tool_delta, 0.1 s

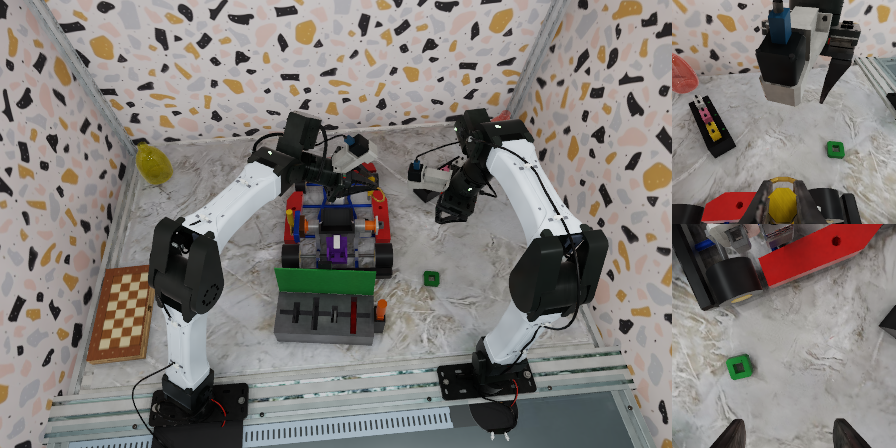R 223 728 500, -23 97 7, 33 1 94, 53. L 64 666 528, 92 38 1, 0 3 -100, 14. Camera 910, -1 84 54, 100 2 0

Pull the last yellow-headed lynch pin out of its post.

R520492507502498493501 L466477472499495497486
